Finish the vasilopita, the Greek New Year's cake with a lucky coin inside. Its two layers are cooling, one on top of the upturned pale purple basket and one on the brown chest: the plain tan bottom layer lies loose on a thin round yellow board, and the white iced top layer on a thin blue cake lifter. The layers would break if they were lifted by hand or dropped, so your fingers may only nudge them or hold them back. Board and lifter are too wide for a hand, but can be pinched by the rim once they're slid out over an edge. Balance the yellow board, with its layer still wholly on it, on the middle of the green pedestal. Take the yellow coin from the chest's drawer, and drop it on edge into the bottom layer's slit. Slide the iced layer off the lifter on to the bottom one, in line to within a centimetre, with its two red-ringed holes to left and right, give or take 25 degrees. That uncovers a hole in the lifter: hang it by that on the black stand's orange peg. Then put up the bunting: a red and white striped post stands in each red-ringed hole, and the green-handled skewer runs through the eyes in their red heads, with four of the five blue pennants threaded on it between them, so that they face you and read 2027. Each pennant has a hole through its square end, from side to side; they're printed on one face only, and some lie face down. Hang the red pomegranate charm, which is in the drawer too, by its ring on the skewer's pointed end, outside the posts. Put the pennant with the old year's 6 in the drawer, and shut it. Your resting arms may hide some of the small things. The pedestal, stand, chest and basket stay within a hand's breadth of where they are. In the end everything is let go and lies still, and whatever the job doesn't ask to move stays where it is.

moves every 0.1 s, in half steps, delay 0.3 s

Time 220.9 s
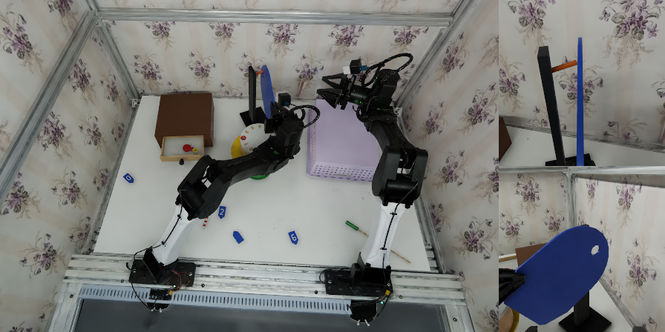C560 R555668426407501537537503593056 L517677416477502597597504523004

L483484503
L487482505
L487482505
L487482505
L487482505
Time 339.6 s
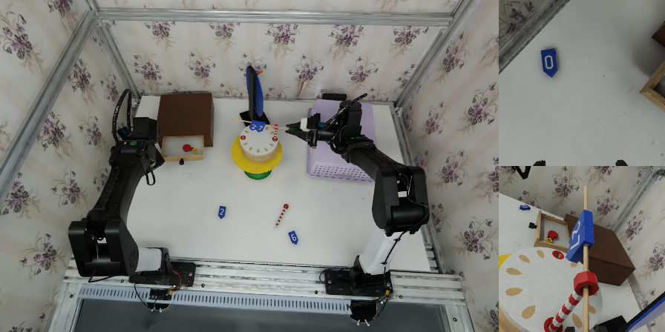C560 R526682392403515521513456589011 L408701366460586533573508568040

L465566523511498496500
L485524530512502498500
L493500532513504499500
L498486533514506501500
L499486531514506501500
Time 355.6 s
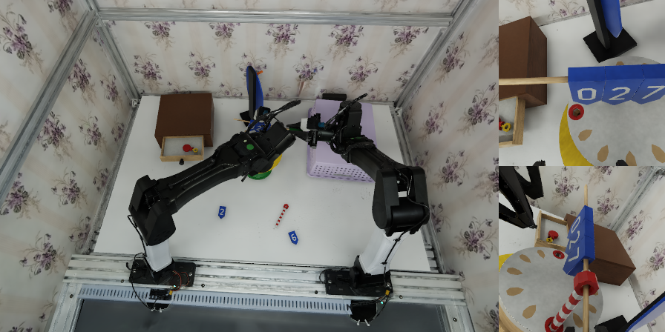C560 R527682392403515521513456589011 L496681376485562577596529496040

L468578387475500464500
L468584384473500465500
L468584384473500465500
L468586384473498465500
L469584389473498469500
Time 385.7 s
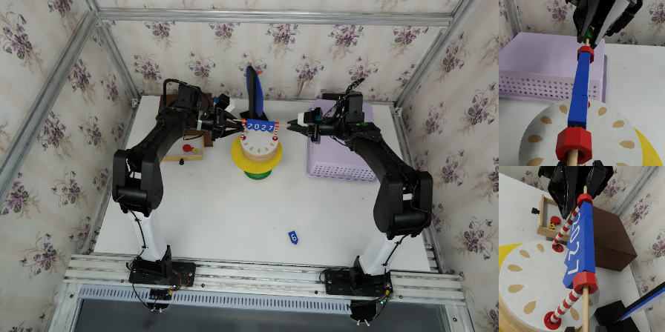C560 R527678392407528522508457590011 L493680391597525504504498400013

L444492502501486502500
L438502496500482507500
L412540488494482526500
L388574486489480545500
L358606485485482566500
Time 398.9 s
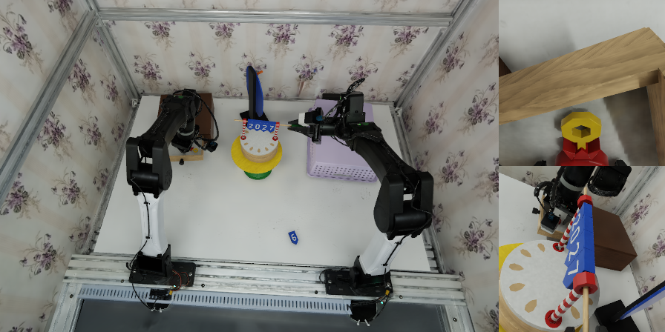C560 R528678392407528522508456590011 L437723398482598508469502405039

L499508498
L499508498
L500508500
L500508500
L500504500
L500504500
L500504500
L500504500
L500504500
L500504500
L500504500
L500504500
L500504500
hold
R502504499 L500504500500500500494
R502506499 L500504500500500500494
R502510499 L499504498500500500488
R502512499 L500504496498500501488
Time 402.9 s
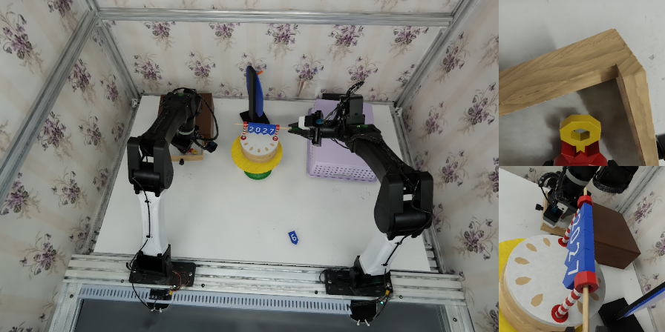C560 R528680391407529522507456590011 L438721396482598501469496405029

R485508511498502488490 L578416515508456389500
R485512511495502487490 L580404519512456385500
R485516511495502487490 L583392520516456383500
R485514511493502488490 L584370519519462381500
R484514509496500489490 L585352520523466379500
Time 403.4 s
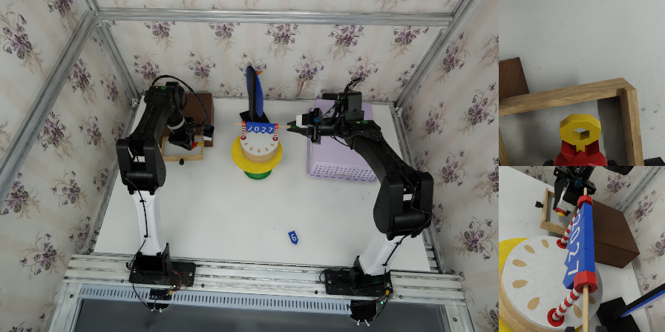C560 R527679391408533522505455589011 L446716396533594498494500400029

R487512510495500491490 L595338513524482380500
R490510510496502493490 L601332504526494381500
R493510508495502496490 L599340503527506399500
R493512508495502496490 L586350501530512416500
R493510508497502495490 L572368505531512441500
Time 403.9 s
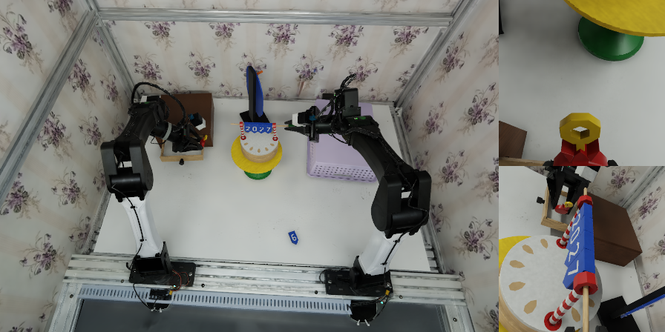C560 R525678392409536521503454589011 L459707394583555509517492402029

R493512508497502495490 L558390504527510459500
R493510508495502496490 L541404504524506473500
R494510506 L533410506524504482500
R498508504 L531414505524502486500
R500504500 L533416504524502489500
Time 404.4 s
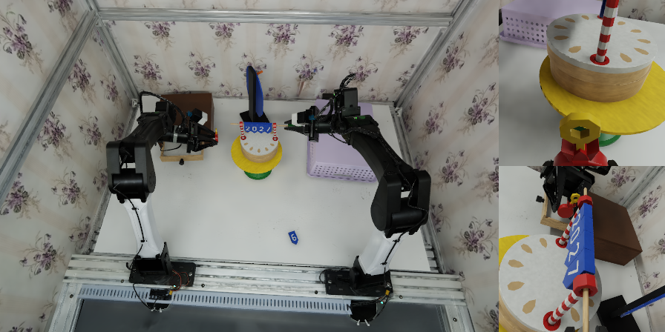C560 R525679392409536522503455589011 L471699393596527508511489401029

L533418502524502489500
L534418499522504490500
L526420497523504492500
L517422497523504492500
L508424498523504492500
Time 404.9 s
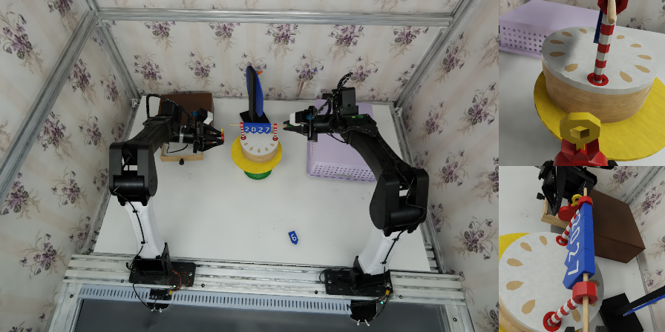C560 R525680392410538521503456590011 L476698393597524508511488401029

L504424500523504492500
L504424500523504492500
L506424499523504492500
L506424499523504492500
L504430500521504493500
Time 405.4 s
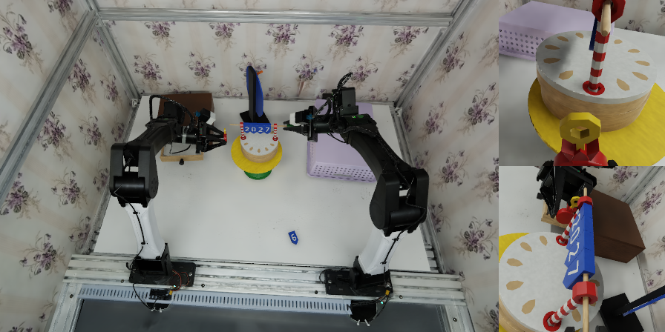C560 R525680392410538521503456590011 L478698393597524508511488401029

L505446501516502496500
L505470504510502497500
L502490503
hold
L499504503
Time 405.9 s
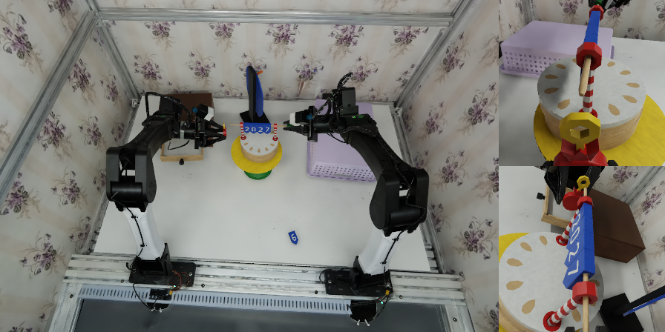C560 R525680392410538521503456590011 L478688392598520509509498400029

L500506500
L500508500
L500508500
L500508500
L500508500
L500508500
L500508500
L500508500
L505510504
L510512506
L514514504
L515518503
L510520501
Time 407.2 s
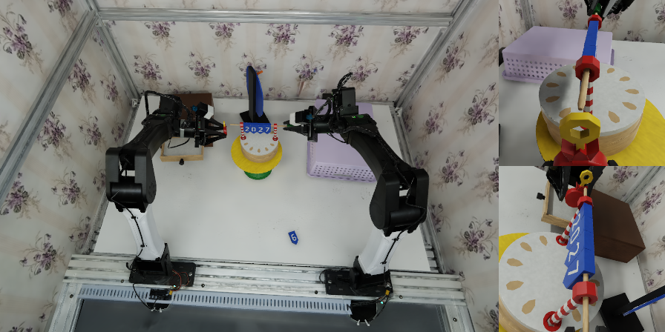C560 R525680392410538521503456590011 L479687392598519508509499400029

L503518501
L498512504
L498512504
L497512502
L497512502
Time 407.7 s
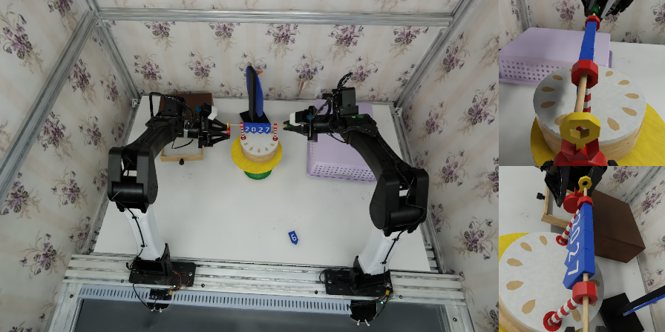C560 R525680392410538521503456590011 L481688392598519507508498400029

L497510502
L497506502
hold
hold
hold
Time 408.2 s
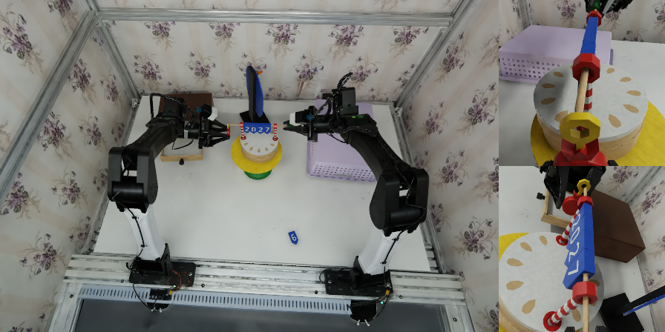C560 R525680392410538521503456590011 L481689392598519508508498400029

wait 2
L500498500
L498496501498500501500
L498496501
L498496501
L499494503
L499494503
L500494504
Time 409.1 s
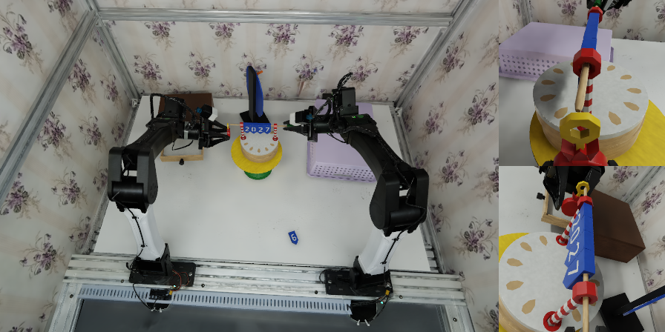C560 R525680392410538521503456590011 L481690392598520508509496400029

L499494503
L499498503
hold
hold
hold
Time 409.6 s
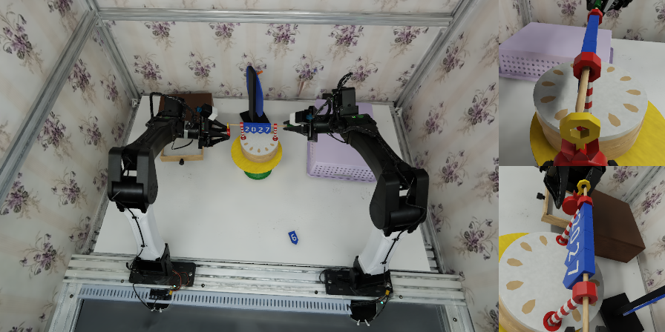C560 R525680392410538521503456590011 L481689392598520508509496400029

L504500502
L507498505502500499500
L510498506
L512498505
L513500502
L513502499
L511504496
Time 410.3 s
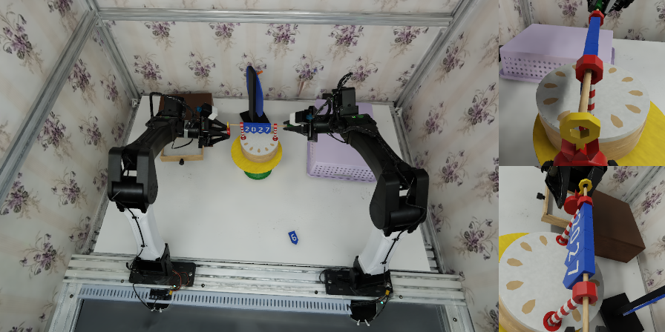C560 R525680392410538521503456590011 L481689393598520508509498400029

L508506493
L507506492
L507506492
L507506492
L507506492
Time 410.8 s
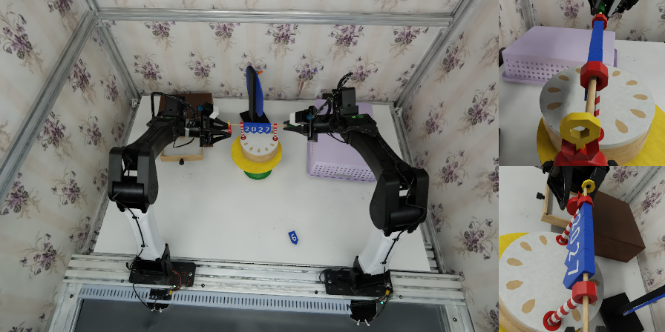C560 R525680393410538521503456590011 L482688394598520509509499400029

L507506492
L507504492
L505502493
L504498495
hold
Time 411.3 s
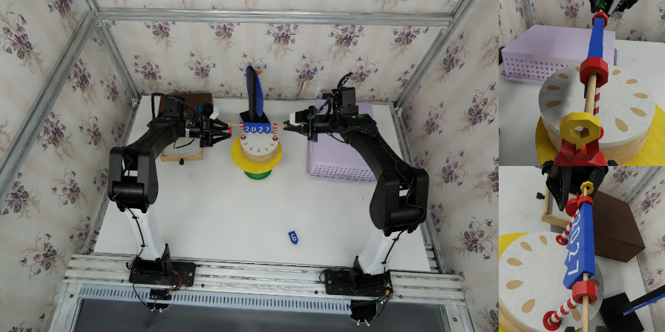C560 R525680393410538521503456590011 L482689393598520509509498400029

hold
L497496499
L497496499
hold
hold
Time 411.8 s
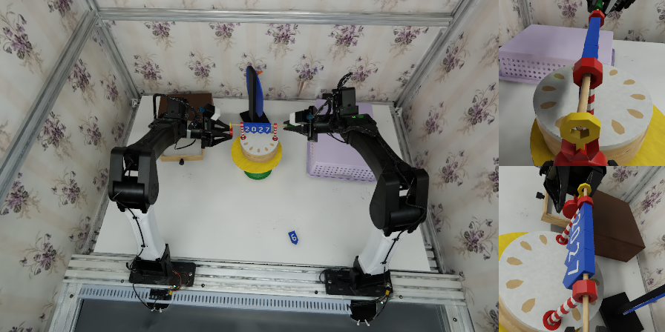C560 R525680393410538522503456590011 L483690393598520508509497400029

hold
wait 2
L506496503
L513496506
L519496505
L524496505
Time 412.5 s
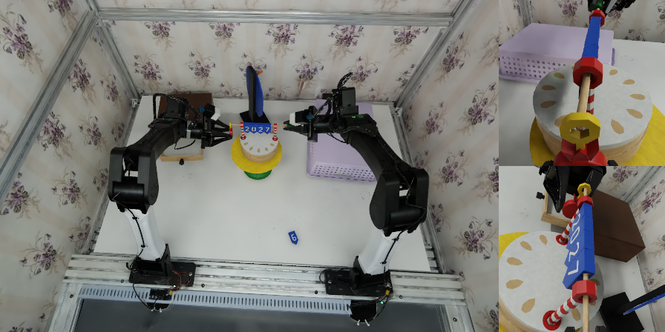C560 R525680393410538522503456590011 L483690393598520508509497400029

L523498503
L522498501
L516500500
L510500501
L505502501
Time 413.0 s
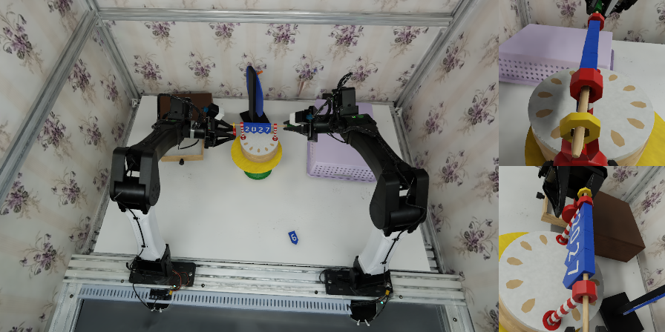C560 R525680393410538521503456590011 L487690392598520508509497400029

L504502502
L504502502
L504502502
L504502502
hold
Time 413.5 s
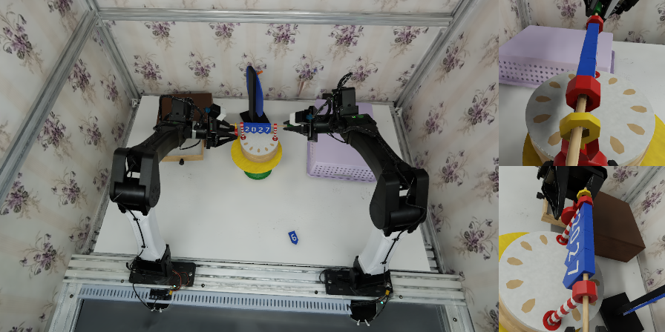C560 R525680393410538521503456590011 L488689392598520508509497400029

hold
hold
hold
hold
R500500500500500500522 L499502498498502501522
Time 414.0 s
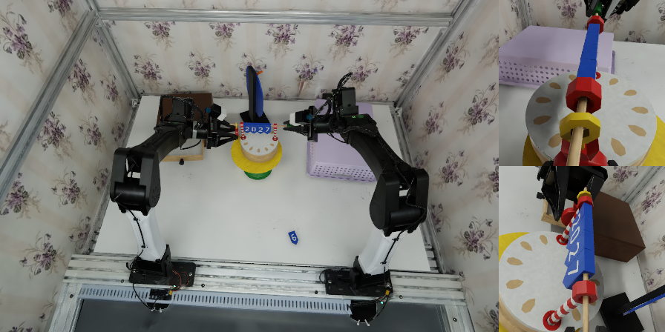C560 R525680393410538521503456590011 L488689392598520508509498400029

R500500500500500500522 L500504496498502501522
R500500500500500500518 L487504494498504501514
L475504493
R500502500 L465500495
R501504497499500498500 L456496500
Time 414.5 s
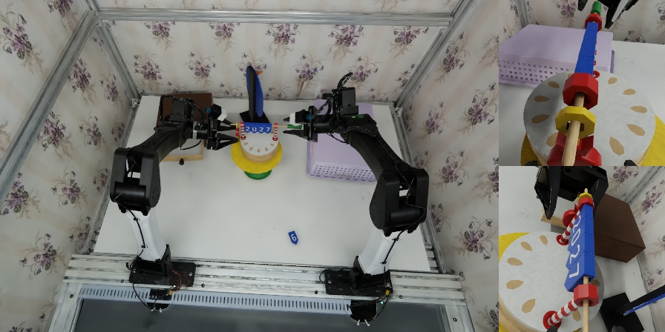C560 R525680392410538521503456590032 L488690392598521508509497400050

R506492487497498499500 L456494500500502496500
R512482477495498499500 L460496498497504495500
R523464468495498499500 L461502492495506496500
R532444463 L459502493495506496500
R548424470498510501500 L455506486495506499500
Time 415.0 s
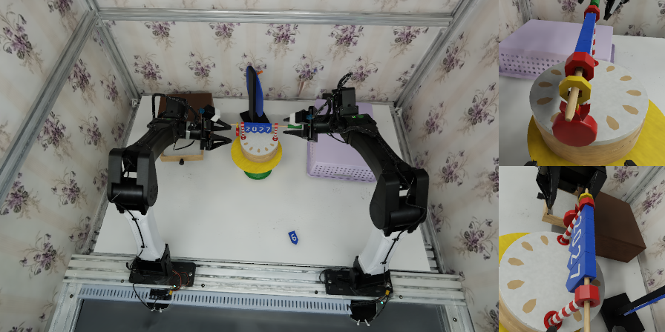C560 R525680392410539520502458591032 L481690391597523509509498400050

R561418479498522501500 L453510478495504499500
R583444476485550502500 L458514446495504507500
R600474473470574504500 L464518417496506516500
R617510458454594504500 L471522376496506530500
R627518457448604502500 L473516347500508539500
